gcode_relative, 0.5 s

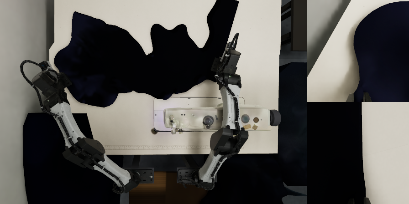R 594 -293 30, 48 -26 -84, -26 -95 14, 9. L 521 526 41, 53 28 -80, 46 -89 -1, 9. Camera 406 78 993, -2 -2 -100, -1 -100 2

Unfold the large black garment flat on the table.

T1 G91 G1 X0.4 Y-0.8 Z0.0 A-0.2 B-0.2 C-0.5 S0.0
T2 G91 G1 X0.0 Y-0.3 Z-0.8 A-0.1 B0.4 C0.3 S0.0
